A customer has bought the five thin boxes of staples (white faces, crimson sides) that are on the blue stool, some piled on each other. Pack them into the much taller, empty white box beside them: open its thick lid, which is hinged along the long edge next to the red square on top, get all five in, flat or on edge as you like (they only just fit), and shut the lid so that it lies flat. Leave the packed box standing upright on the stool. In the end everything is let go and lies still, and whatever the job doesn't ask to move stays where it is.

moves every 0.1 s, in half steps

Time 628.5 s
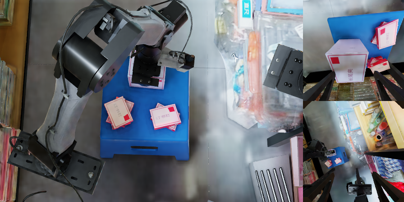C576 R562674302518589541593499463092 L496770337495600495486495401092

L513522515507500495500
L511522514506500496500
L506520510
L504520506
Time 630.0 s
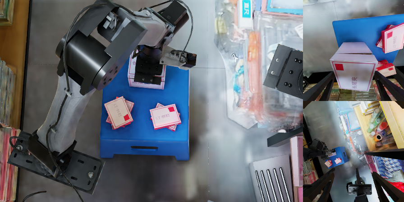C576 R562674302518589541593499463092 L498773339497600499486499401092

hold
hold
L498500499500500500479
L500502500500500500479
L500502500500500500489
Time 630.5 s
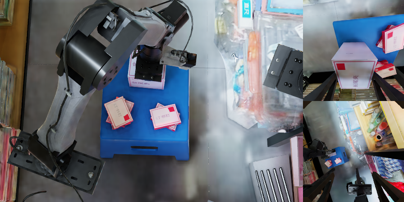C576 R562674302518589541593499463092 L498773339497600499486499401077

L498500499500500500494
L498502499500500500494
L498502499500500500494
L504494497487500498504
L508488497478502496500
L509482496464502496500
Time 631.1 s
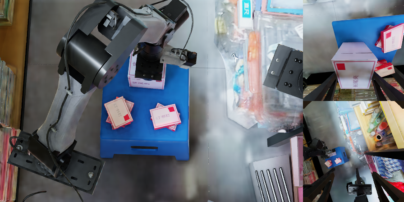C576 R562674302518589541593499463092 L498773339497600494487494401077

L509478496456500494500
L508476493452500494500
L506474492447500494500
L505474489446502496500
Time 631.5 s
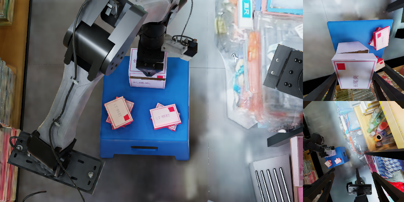C576 R562674302518589541593499463092 L498771341496596473489473404077

L504472488445502495500
L503472486446502496500
L503470486445502497500
L504472484450502497500
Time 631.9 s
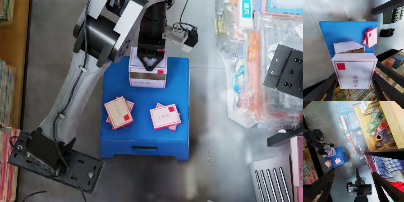C576 R562674302518589541593499463092 L498770343495587452490451413077

L502472483454500497500
L503474481463500497500
L502474479469500496500
L503476477475500496515
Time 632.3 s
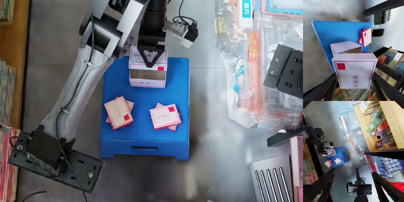C576 R562674302518589541593499463092 L499769344495581442490441420079

L503476477479500496515
L493478479484500501510
L481476479487502509500
L485464490496504507500
L489452499507504504500
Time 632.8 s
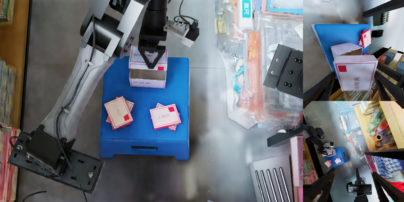C576 R562674302518589541593499463092 L500770344496580441489441420091

L492442503519502503500
L496432507533502501500
L501428512550500498500
L504434509560502496500
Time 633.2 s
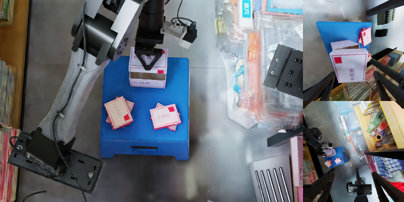C576 R562674302518589541593499463092 L497764342496587451489451414091

L506446501565502494500
L508458506571500493500
L510468516572498491500
L513470527572496491500
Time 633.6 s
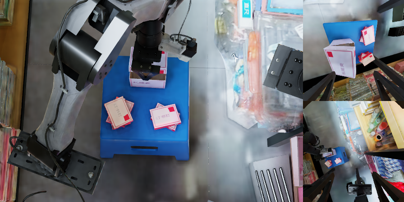C576 R562674302518589541593499463092 L497759336498597476486476404091

L514484538567496491500
L512494544562494493500
L508502546552494494500
L506502546545496495500
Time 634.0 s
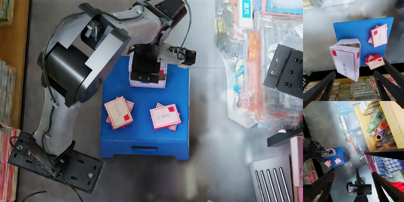C576 R562674302518589541593499463092 L496762336499600498486498401091

L510488543536496495500
L513476538527496495500
L513470533522498495500
L510468525517498497500
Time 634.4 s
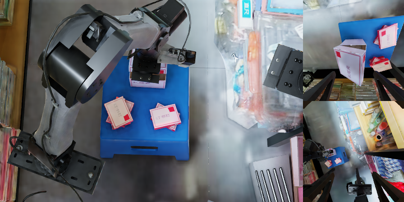C576 R562674302518589541593499463092 L497764338500600505486505401091

L507468521515498496500
L506468519513498497500
L506468519513498497500
L506470519513498497500
L506470519513498497500
L506470519513498497500
L506470519513498497500
L506470519513498497500
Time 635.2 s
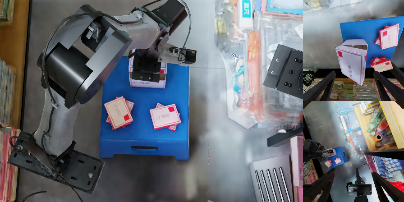C576 R562674302518589541593499463092 L497763339501600507487507401091

L506472514513498497500
L504482509507498499500
L501494503
hold
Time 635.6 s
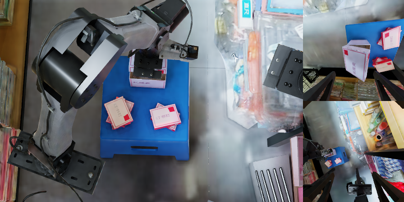C576 R562674302518589541593499463092 L498759341502599511487512401091

L496502498
L496502498
hold
hold
L496502498
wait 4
L499510497
L500518496499496502500
L499532497499494502500
L499546497499494502500
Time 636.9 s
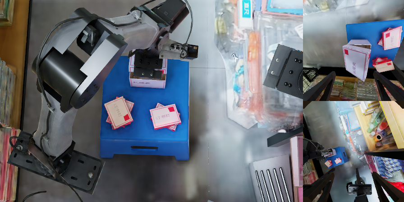C576 R562674302518589541593499463092 L498760341501599512489512401091

L495560502497494501500
L492568507496494503500
L503552521501496498500
L516536535504498496500
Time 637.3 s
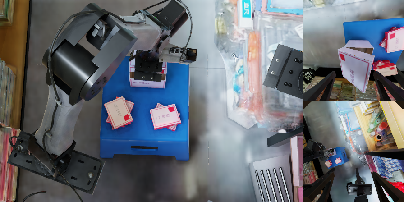C576 R562674302518589541593499463092 L498767341500599510490510401091

L517516542507502495500
L515504546506504496500
L504492538501506498500
L494484530496506503500
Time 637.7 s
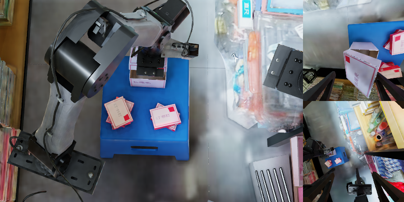C576 R562674302518589541593499463092 L499766345502599512491512401091

L494476539496504503500
L496470545
L496472549496504504500
L493478546493504505500
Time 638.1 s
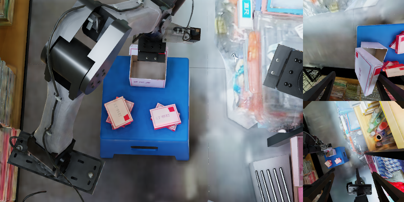C576 R562674302518589541593499463092 L500760352503599515492515401091

L496490540489506504500
L497502532484506501500
L489512535486506506500
L484516541489506508500
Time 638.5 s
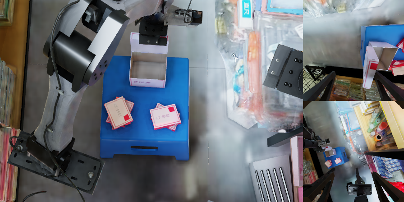C576 R562674302518589541593499463092 L501756362503599516492516402091

L486514533489506508500
L486512524490506506500
L496480509492502498500
L505448503496500491500
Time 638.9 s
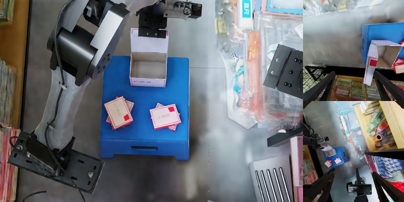C576 R562674302518589541593499463092 L500756366501599513491513401091

L503436481494496486500
L497424461491496482500
L511436432494494468487
L521462408494492459487
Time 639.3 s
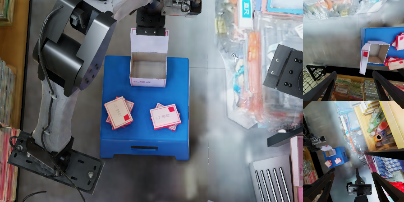C576 R562674302518589541593499463092 L499746360508599513494513401082

L529504383493490452492
L541524382496488445500
L554532382499488439500
L563530391501488436500
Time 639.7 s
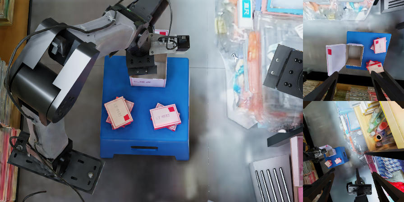C576 R562674302518589541593499463092 L496753335523597507503506400078

L569530402504486433500
L570532408505486431500
L564544407504484433500
L562552410502482434500
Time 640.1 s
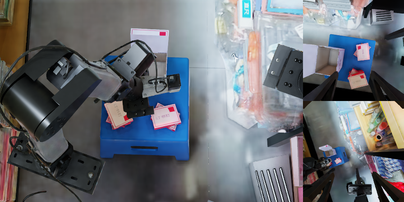C576 R562674302518589541593499463092 L496766313541591507511502401078

L563550435504484437500
L564544460505484440500
L567530500511486445500
L565522521515488452500
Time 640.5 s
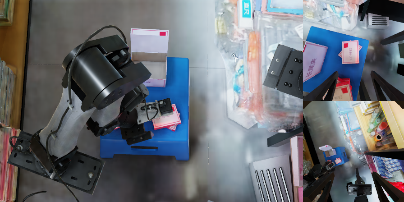C576 R562674302518589541593499463092 L496781302550586507519497402078

L556510532517492461500
L548500537520494470500
L548488535517498475500
L536488527513500482500
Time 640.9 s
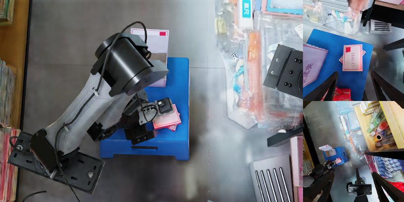C576 R562674302518589541593499463092 L499784304557581513523499403078

L527486518509500487500
L519490512507500490500
L517492511506500492500
L516492508506502492500
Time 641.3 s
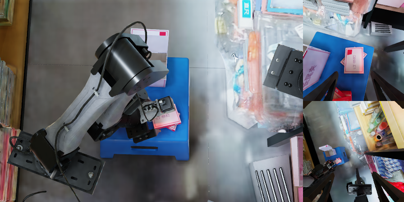C576 R562674302518589541593499463092 L500783305558580514523500403078

L516492508504502491500
L516492508504502491500
L516492508504502491500
L516492508504502491500
L516492508504502491500
L516492508504502491500
L515494505504502491500
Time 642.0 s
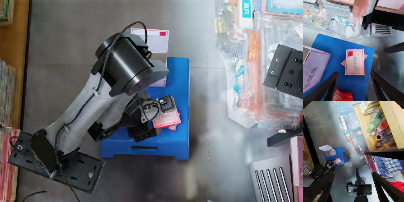C576 R562674302518589541593499463092 L501783306560578515523501403078

L509498500503502495500
L504500497
L504498497
L502500496
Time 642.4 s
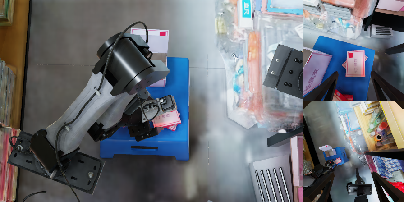C576 R562674302518589541593499463092 L502783307561577516523502403078

L502500496
L502500496
L502500496
L502500496
L502500496
L502500496
L502500496
L513506504502502496500
L528514512504504493500
L526526511504504493500
L516534504501504494500
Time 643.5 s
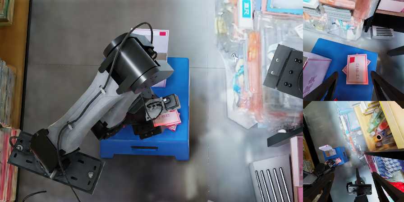C576 R562674302518589541593499463092 L505786308563576517523503403078

L506532496
L504528496
L506512501
L506502501
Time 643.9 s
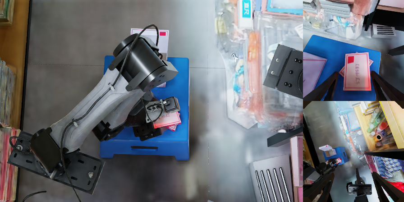C576 R562674302518589541593499463092 L505791308563576516522502402078

L493496492500502500500
L479498483497500505500
L478500482495500506500
L479500483496500507500
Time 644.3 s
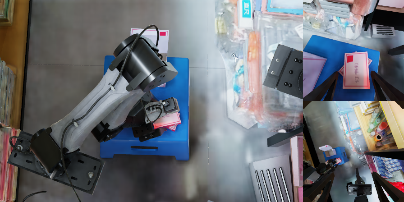C576 R562674302518589541593499463092 L504790307563576516522502402078

L487500491
L488500492
L487500494
L487500494
L487500494
L487500494
L487500494
L487500494
L487500494
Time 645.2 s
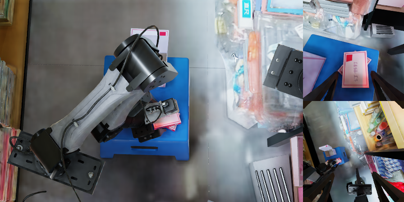C576 R562674302518589541593499463092 L504790307563576515522502402078

L491500496
L494500499
hold
hold
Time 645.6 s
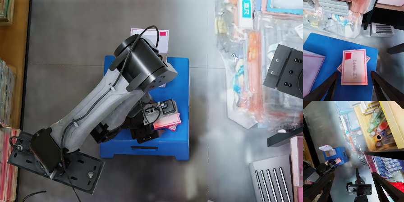C576 R562674302518589541593499463092 L503791306562577515521502402078

L499500502500500500464
L499500502500500500464
L499500502500500500481
L499500502500500500486
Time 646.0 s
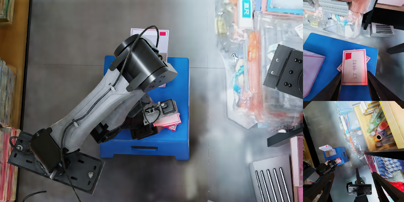C576 R562674302518589541593499463092 L503791306562577515521502402057

L499500502500500500486
L500500500500500500486
L502480501
L504460502499500502490
L496430512501506516490
L491414522502510528490
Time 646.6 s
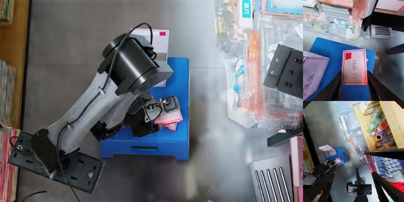C576 R562674302518589541593499463092 L505781308563576516520504402057

L483404547501516547490
L464414558495518569490
L433436567486518591490
L413430573482522605490
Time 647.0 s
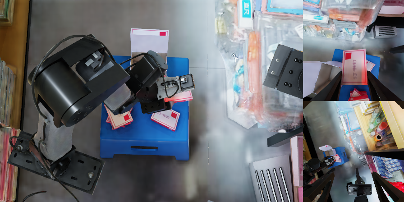C576 R562674302518589541593499463092 L509765320552584517514512402057

L396418583480524613490
L386402591480528617490
L380424579475530613490
L377452559470530610490
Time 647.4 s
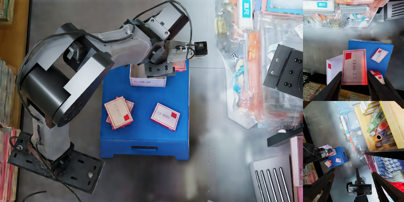C576 R562674302518589541593499463092 L507752340521597516503516401057

L388506518469522590490
L403546474471516568490
L427554455477510542490
L461544471488506523490
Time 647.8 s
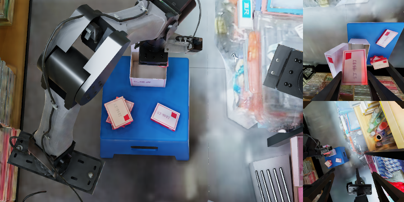C576 R562674302518589541593499463092 L499756342496600507494507400057

L476530481493504514490
L479522488494502513490
L483514494497502510490
L485510495497502510490
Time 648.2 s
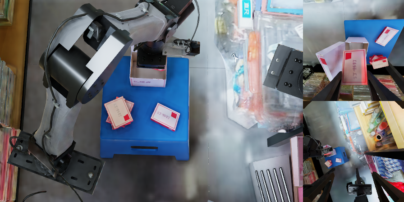C576 R562674302518589541593499463092 L498758341494600506494505400057

L485510495497502510490
L485510495496502509490
L485510495496502509490
L485510495496502509490
L486510493496502509490
L486510493496502509490
L486508493496502509490
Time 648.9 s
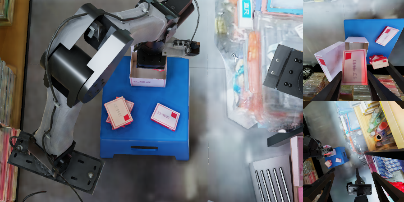C576 R562674302518589541593499463092 L497759341494600505494505400057

L487506494498502508490
L487506494498502508490
L487506494496502507490
L487506494496502507490
L487506494496502507490
L487506494496502507490
L487506494496502507490
L487506494496502507490
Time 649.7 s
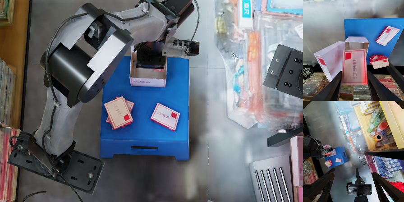C576 R562674302518589541593499463092 L497759341493600505494505400057

L489504495496502507490
L492502494497502505490
L494500495
L494498495
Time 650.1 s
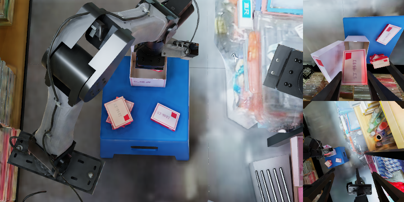C576 R562674302518589541593499463092 L496760341491599505493505400056

L494498495
L494498495
L494498495
L494498495
L494498495
L495498493
L496498494
L496498496
L497498496
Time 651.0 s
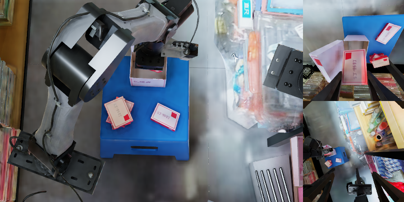C576 R562674302518589541593499463092 L496760341491599505493504400056

hold
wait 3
L502510496
L505522494497502501490
L508540493
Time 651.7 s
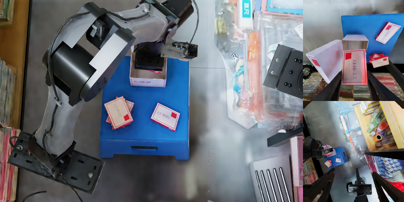C576 R562674302518589541593499463092 L496761340489599503492503400056

L512554495497504501490
L518562500
L523564507504504496490
L525558508505504494490
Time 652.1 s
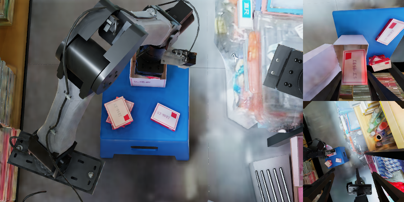C576 R562674302518589541593499463092 L495769338486599501491500400056

L525554508505504494490
L521546508505502494490
L518542509505502494490
L516534512504500493490
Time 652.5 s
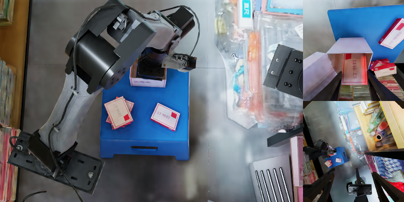C576 R562674302518589541593499463092 L496775338486599501490500401056

L513532515504498493490
L513532515504498493490
L513532513505500494490
L516532512505500494490
L514530512504500493490
L514530512504500493490
L515530510504500493490
L515532510504500493490
L514530512504500493490
L513530511504500493490
L513530509504500493490
L513530509504500493490
L513530509504500493490
L513530509504500493490
L513502513505500494490
L514472516508500493490
L519470521511500492490
L523470525512500488490
L530470524513500487490
L533472523513502487490
L531474522513502487490
